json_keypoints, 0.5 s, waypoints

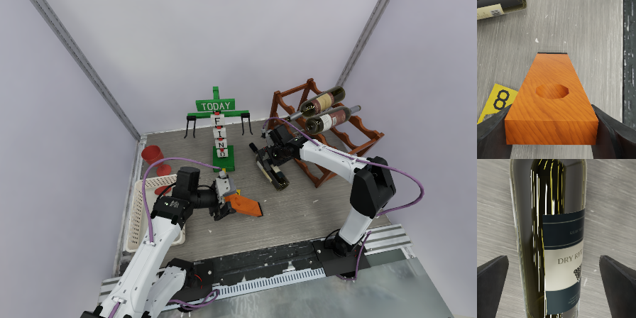R 384 -122 93, 44 15 -89, 34 -94 0, 85. L 195 97 202, 8 -88 -47, -100 -9 0, 62. Camera -27 107 824, 53 -8 -84, -17 -99 -1
{"right": {"points": [331.4, -140.6, 199.3, 366.1, -72.6, 92.7, 401.4, -171.7, 92.9]}, "left": {"points": [185.2, 202.9, 258.8, 153.9, 93.6, 202.6, 235.5, 101.2, 202.2]}}

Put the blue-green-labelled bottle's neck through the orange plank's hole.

{"right": {"points": [330.6, -136.8, 196.5, 365.3, -67.6, 90.7, 401.7, -166.6, 90.5]}, "left": {"points": [185.2, 202.8, 258.9, 165.2, 94.6, 202.5, 224.6, 100.2, 202.3]}}
